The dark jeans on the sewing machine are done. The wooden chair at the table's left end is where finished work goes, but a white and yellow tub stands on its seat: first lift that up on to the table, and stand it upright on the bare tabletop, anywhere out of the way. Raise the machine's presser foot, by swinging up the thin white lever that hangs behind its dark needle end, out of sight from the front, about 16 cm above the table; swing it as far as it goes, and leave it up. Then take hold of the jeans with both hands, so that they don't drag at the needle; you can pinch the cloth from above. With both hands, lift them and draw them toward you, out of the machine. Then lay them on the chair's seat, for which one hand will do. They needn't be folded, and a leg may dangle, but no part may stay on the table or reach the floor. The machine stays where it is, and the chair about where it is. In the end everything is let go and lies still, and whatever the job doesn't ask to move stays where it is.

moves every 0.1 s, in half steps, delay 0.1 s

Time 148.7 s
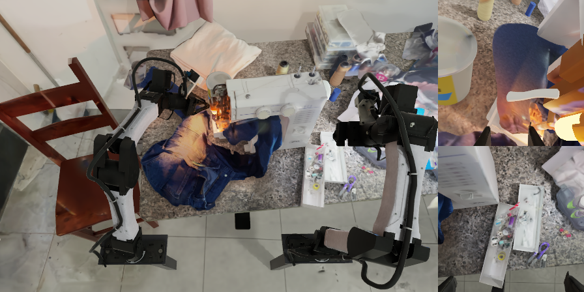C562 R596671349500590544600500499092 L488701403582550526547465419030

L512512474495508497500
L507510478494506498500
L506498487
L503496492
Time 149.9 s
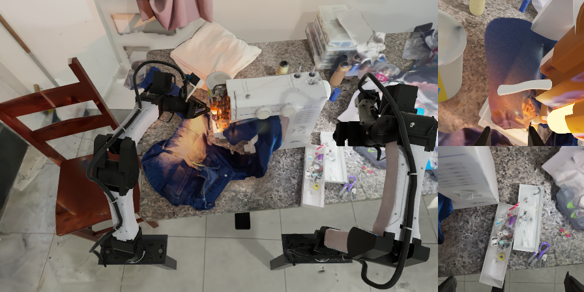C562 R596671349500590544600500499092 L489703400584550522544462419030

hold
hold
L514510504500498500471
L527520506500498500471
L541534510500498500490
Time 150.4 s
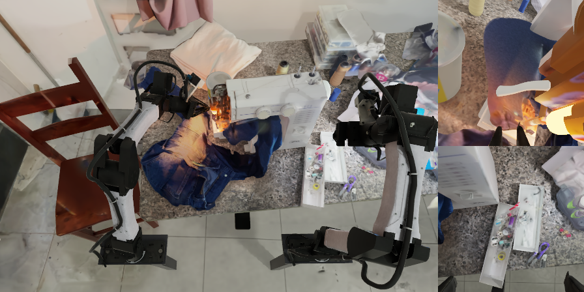C562 R596671349500590544600500499092 L490703400584549522544463418005

L546546513
L542558515492494502500
L545572512486496503500
L537568512482498503500
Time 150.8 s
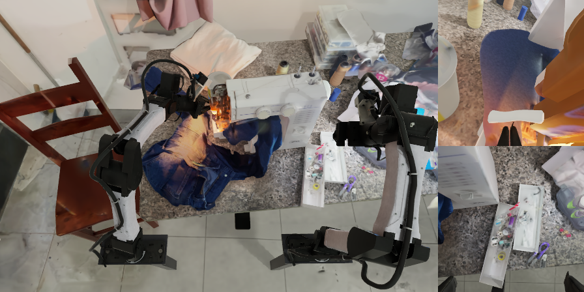C562 R596671349500590544600500499092 L496702402584547526544468416000

L532552516485500502500
L531520522488502500500
L523490531492502497500
L519476534
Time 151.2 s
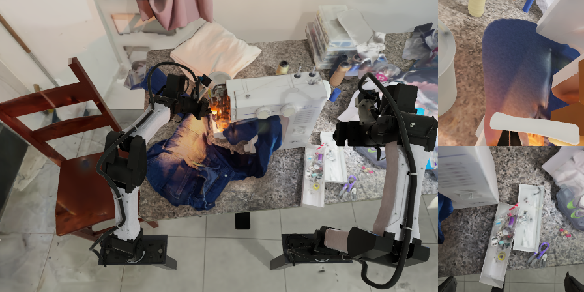C562 R596671349500590544600500499092 L498707403583551524546464419000

L517470537
L513472535
L511472538
L512478534503502495500
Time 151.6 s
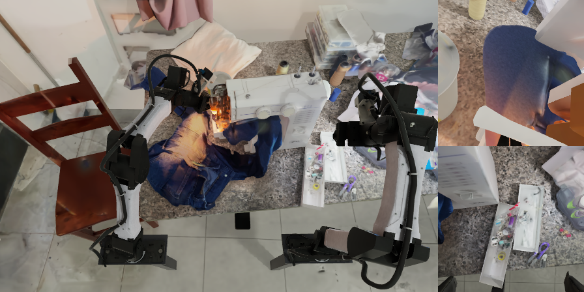C562 R596671349500590544600500499092 L499703406582552523546462420000

L512486526504502493500
L512488522506502494500
L513488520506502494500
L512488522507502493500
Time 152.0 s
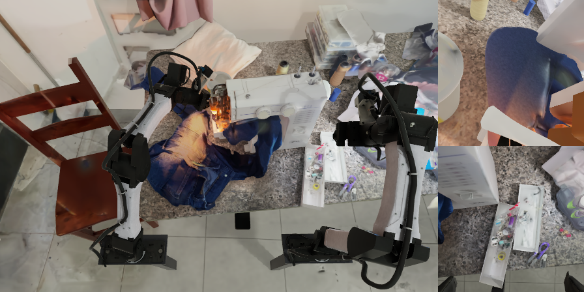C562 R596671349500590544600500499092 L499703407582553522547461421000

L512488522507502493500
L511486516506502494500
L510486514504502493500
L510486514504502493500
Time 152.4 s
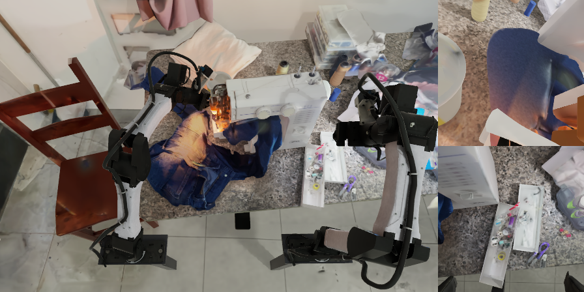C562 R596671349500590544600500499092 L499703408582552523547461420000

L511486509503502495500
L512486508503504495500
L512484508503504495500
L511484505503504495500
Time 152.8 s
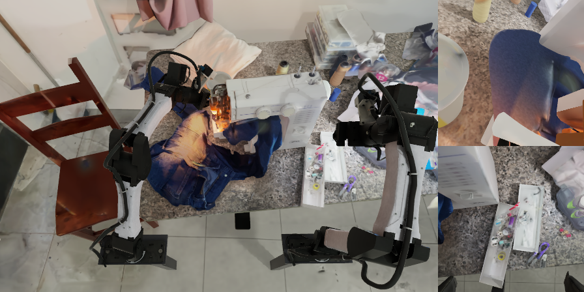C562 R596671349500590544600500499092 L499703409582552523547461421000

L511484505505504496500
L511484505506504494500
R479508499498498499493 L491488503503500495540
R460516496497496501493 L468492501502498497540
R421532490496494500500 L451494488499498497540
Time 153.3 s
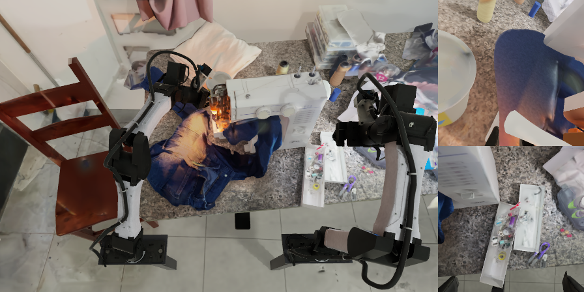C562 R595672349499590543600501501087 L497703411581553525549462421027

R394538484496494500500 L444500469496500500540
R372542477494496498500 L432500454492488505540
R369546478494500498500 L428496442489478510523
R370552481494504498500 L437496436481462519508
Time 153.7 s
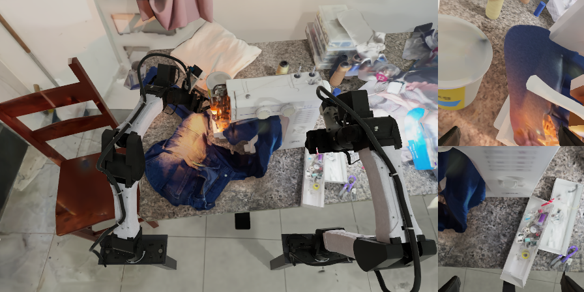C562 R574680347494592538599501514085 L489704409580553528552462424085

R370554483494506498500 L449502432472450525500
R372564492492506497500 L451512428464438529500
R372576496491506496500 L445522427460428536500
R376586504489502495500 L433532431458420540500
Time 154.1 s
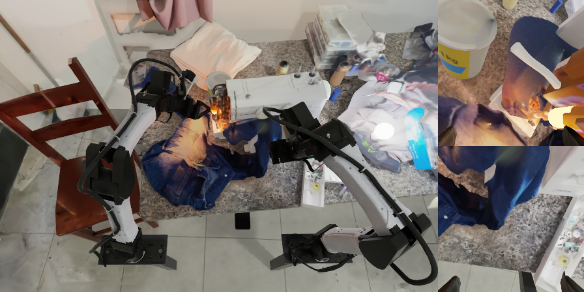C562 R549689344491594533598502521085 L484699398568563537569461439090

R380592509491496496500 L426534434460416543500
R388600516491492496500 L426536441463414543500
R392606516489486495500 L427536444466414545500
R408600514489486495500 L430534450471420541500
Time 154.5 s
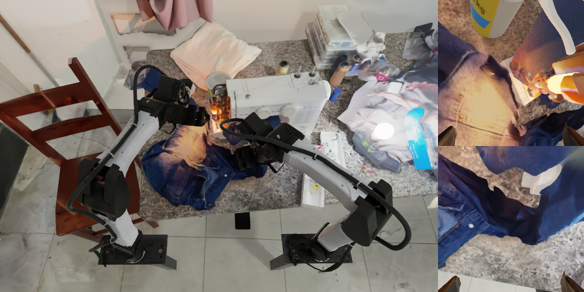C562 R527704347490596527596503527085 L479700386543581539590466473090

R414588512489486498500 L437524457479428536500
R432560509492488502500 L446508473489438531500
R440538509495488504500 L455502478494446527500
R457510508500492507500 L462506485495454526500
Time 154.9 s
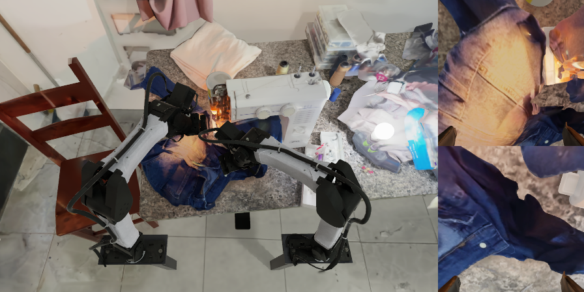C562 R516721349492598520595501533085 L475705377519592534598479503090

R468496506503494507500 L468512487494458525500
R479490503501494506500 L475522487490454527500
R481490504501496506500 L479536484485450531500
R481490504502496504500 L480540487486454529500
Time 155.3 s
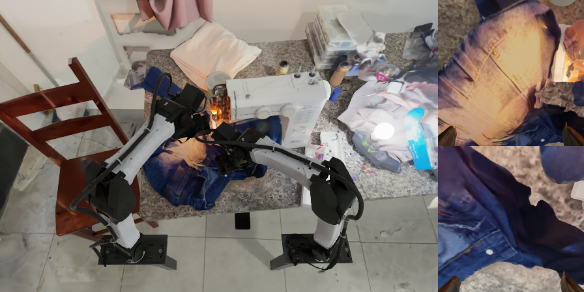C562 R514722349491598519594502534085 L475704373506595531597487520090

R482490505502496504500 L477534492492458528500
R486494503 L471522501498468522500
R493498500 L471516505500478519500
R496500500 L468514506501484517500
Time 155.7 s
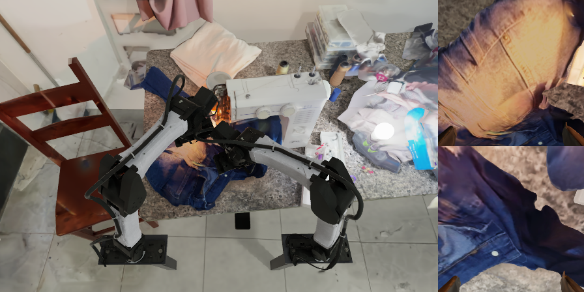C562 R512721350489597520594503535085 L477707370496597526594495534090

L467516503501488517500
L468518501499492516500
L468518501498492518500
L472518499497494515500
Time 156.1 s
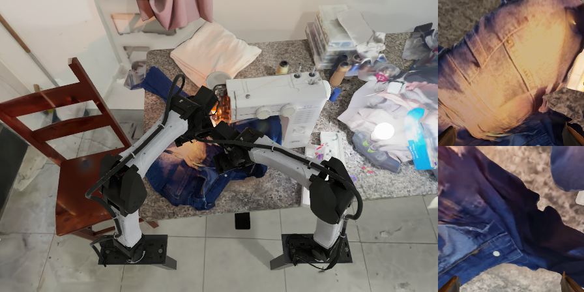C562 R511721350489597520593503536085 L476706371493596526593496538090

L480516501500496512500
L486508500500498507500
L489508498
L493508496
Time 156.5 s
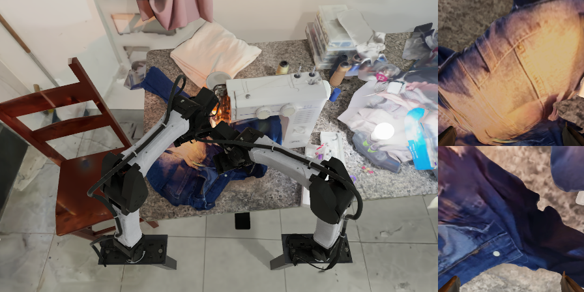C562 R511721350489597520593503536085 L474707371488596527592501539090

L499508494
L500504496
hold
hold
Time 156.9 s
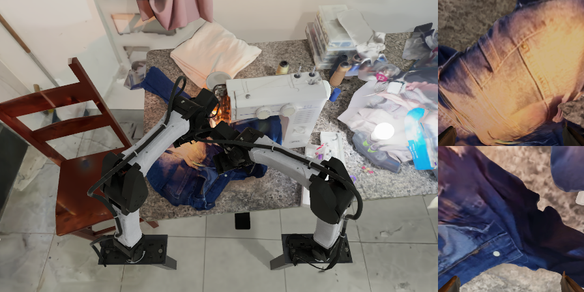C562 R511721350489597520593503536085 L473708371487596526592502539090

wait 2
R498516503 L502520501
R495532504 L500542504
R495556504 L500558504
R501578498496500495500 L499562502
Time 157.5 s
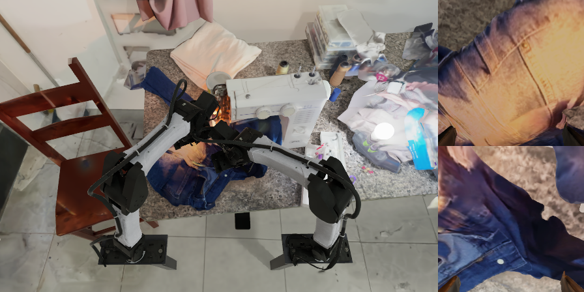C562 R509722352486596523593505536085 L473713371487596526592502539090

R511586490494500491500 L499556502
R517582485492500490500 L499550502
R520566484493500493500 L499532502
R519558486493500493500 L498526496
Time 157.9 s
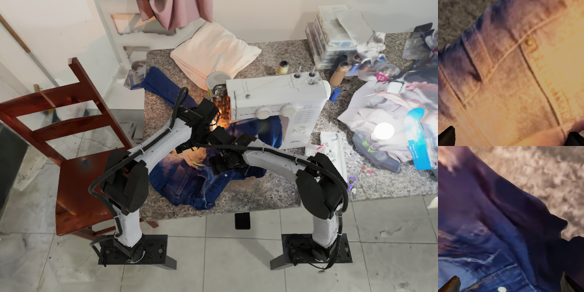C562 R507732353486596523593505536085 L473720372487595527592501539090

R521550482494500491500 L498524496
R524546482492500490500 L498522496
R524544482492500490500 L497522493494500501500
R525544480490500489500 L497522493493500500500
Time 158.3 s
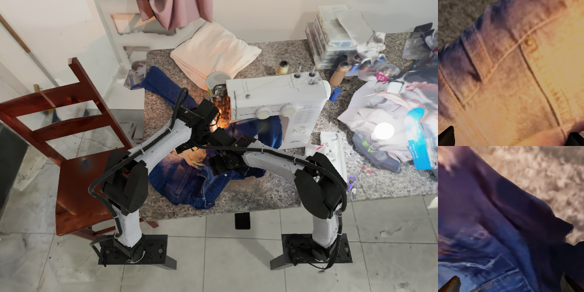C562 R506733354484596524593506536085 L473721372487595528592501539090

R525544480490500489500 L497522493493500500500
R525544480490500489500 L497522493493500500500
R525544480490500489500 L499522494493500500500
R525544480490500489500 L499522494493500500500
R525544480490500489460 L499522494493500500460
R525544480490500489460 L499522494493500500460
R526544481490502489460 L497524493493500500460
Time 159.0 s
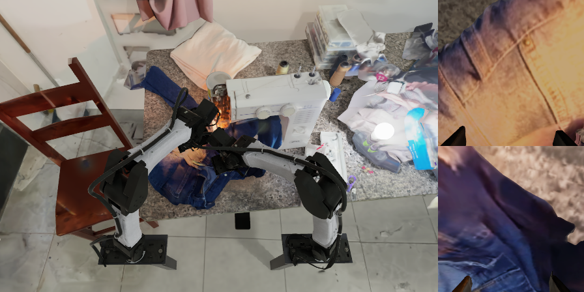C562 R506733354484596524593507536056 L473720372488595529592500539061

R526544481490502489460 L497526493492500502460
R529542481490502489465 L497526493492500502460
R529542481491500487481 L497526493493500500479
R529538481491496487482 L499524494493502500491
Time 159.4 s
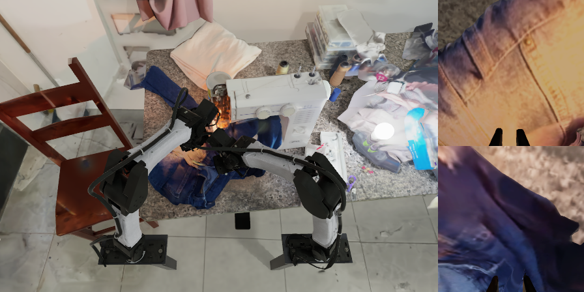C562 R506734354483596524594508534019 L473720372487595528592500540010

R529538481491496487482 L499522494493502500491
R527538480491496487490 L499522494493502500491
R529538481491496487490 L499522494493502500491
R527538480491496487490 L499522494493502500491
R529538481491496487490 L499520494493502500491
R529538481491494487490 L499520494493502500491
R527538480491494487490 L499520494493504500491
R527538480491494487490 L499520494493504500491
R529538481491494487490 L499520494493504500491
R529538481493494486490 L499520494493504500491
R524518477493496488490 L500504488494502501491
R519500474494496491490 L499490483
R512478467496498495490 L500470474497502501491
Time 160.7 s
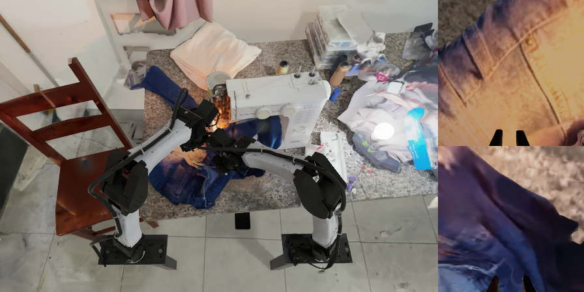C562 R506734354483596524594508533018 L473721372487595528591500541010

R503458462499498497490 L500452467
R498444447502498501490 L499438454503504499491
R492434438504500505490 L500428448506508499491
R487430428507502507490 L497426438507512500491
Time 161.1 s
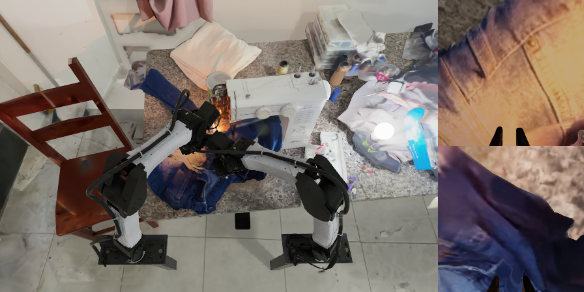C562 R506731349486597522595507530018 L473718367486596526590502543010

R486434415506506509490 L495434430506516502491
R483442408503506509490 L493440426505516503491
R483444411505506510490 L493434429509518501491
R483436415507508512490 L494428435512518500491
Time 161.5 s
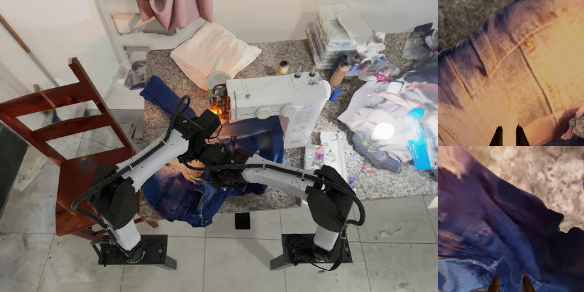C562 R504726335487597522597507525017 L473713355486596524592504538010

R486432418508510510490 L497426438512520500491
R486424425508518510490 L500416448513526501491
R479414432509526513490 L496410457512532503491
R467396441507532514490 L493394470512540503491
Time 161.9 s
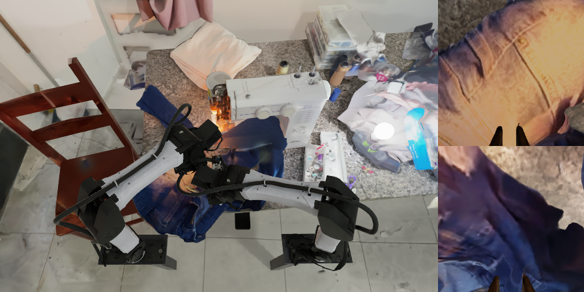C562 R500721320488597523598508519017 L472707343486596523595506531010

R461382449508540517490 L496376483515550503491
R458380461509548515490 L500364500517558499491
R454386468509552513485 L498364506519564500491
R456400479509546513485 L498384511518560502491
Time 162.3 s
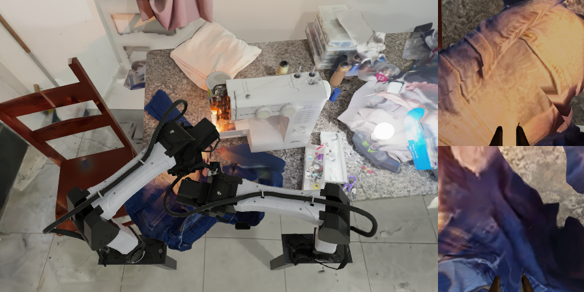C562 R494706309492597524600509500016 L472694337490597521599507516010

R464414486509538515485 L497400512518554502491
R479440499509524513490 L499428513519540500491
R490456505510512511490 L499446513517530499491
R499468509509504508490 L497458512514520500491
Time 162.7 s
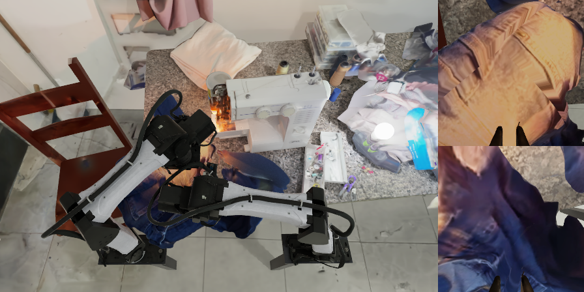C562 R488698305494596526597511481015 L472684337494597523600507497010

R502468511510500506490 L497458512515518498491
R505468510509498504490 L498460511515516498491
R505470510509496504490 L498460511515514498491
R503474509509496504490 L496464509514512500492
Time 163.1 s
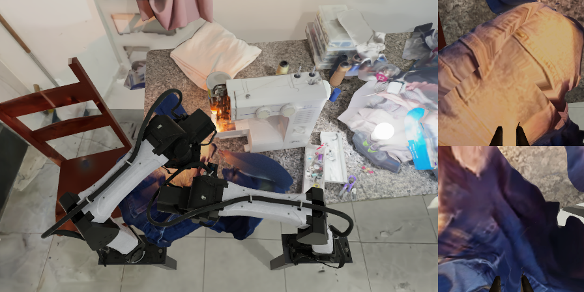C562 R488697306493596527597513478015 L472683337495597525600507493010

R504480505506494502490 L493472507512510500491
R504484500503494502490 L493480503509508501491
R506488499502494501490 L494486501506506502491
R507492497501494498490 L494492501503506502491
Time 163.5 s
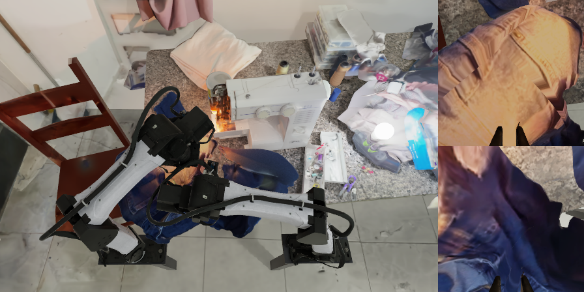C562 R487695307492595530596515478015 L472680338497596529599506491010

R507494497501494498490 L495496504502504504491
R505496496499494497490 L496500502502504504492
R505498496 L496500502502504504492
R505500496 L494500501
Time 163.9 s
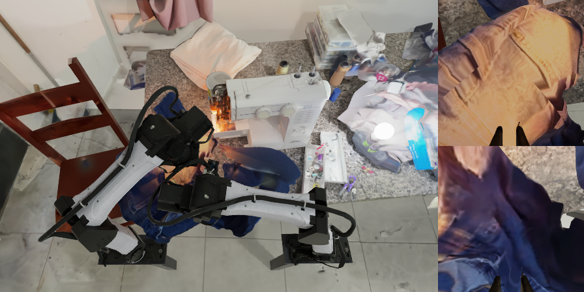C562 R487694307491595531596516478015 L472679338498596530599505491010

R505502496 L494502501
R503502495 L496502502
R503502495 L496502502
R503504495 L496502502
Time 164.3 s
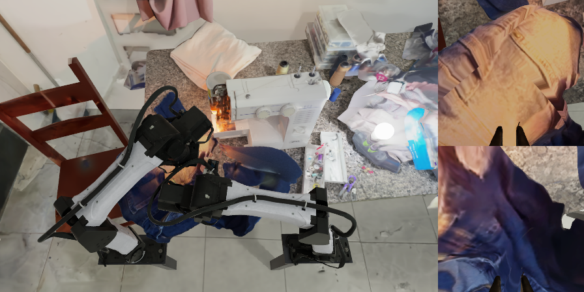C562 R487694307491595531596516479015 L472679338498595530599505491010

R503504495 L496502502
R502502497 L496502502
R502502497 L496502502
R502502497498498499540 L496502502
R502502497498498499540 L496502502
R494502501500504504533 L498504499
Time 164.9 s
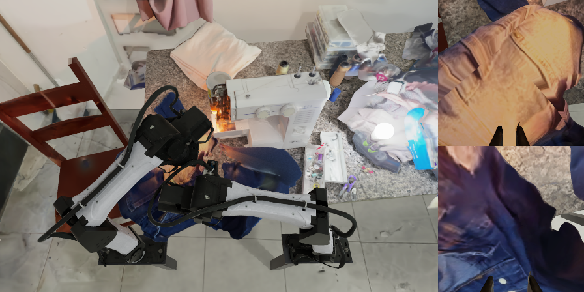C562 R490694306493595530598511486040 L471679339495595532598510485010

R487506509498518511507 L510506492494484487492
R489508510498522511500 L513506494495474482491
R495508508497522508500 L514506493495474482491
R498508506497520505500 L514506493495476482491
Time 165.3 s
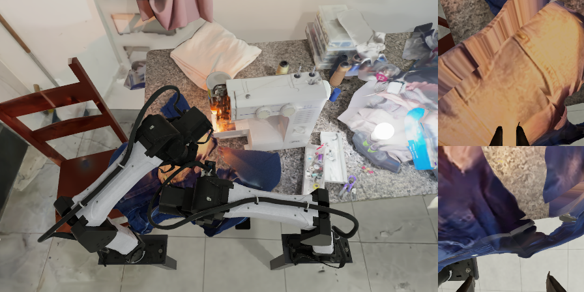C562 R489693305491595530599512489060 L470679340493594533597515478010

R498506506498516503500 L512506493495478485491
R498506506499512502500 L509506494496480488491
R500506504499508502500 L504504493495484492491
R516494501502504508500 L484502506498492496491
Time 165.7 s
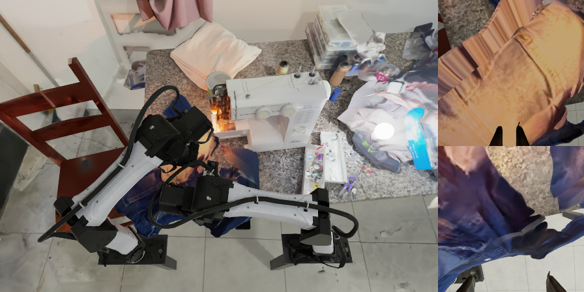C562 R489693306491595530597514483060 L471679339496595531598510483010

R534480498504502512500 L464498520498500499491
R574448495509496523500 L423490539500514504491
R598422496513492532500 L394482553503528509491
R612424500520470513500 L372474551502538511491
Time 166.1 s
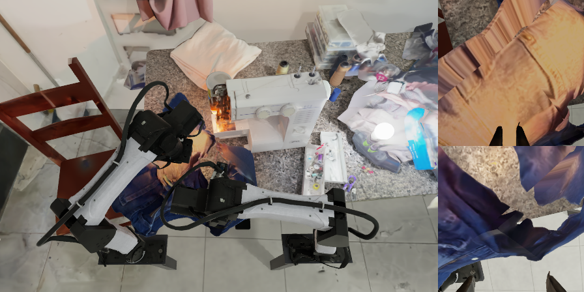C562 R495692305484594531596522481060 L465679342497596529599507485010

R607442504526450488500 L368474543500546512491
R601468510532436468500 L368472527501542513491
R601482513536428459500 L373466516504540512491
R593480514535430463500 L375458506509532513491
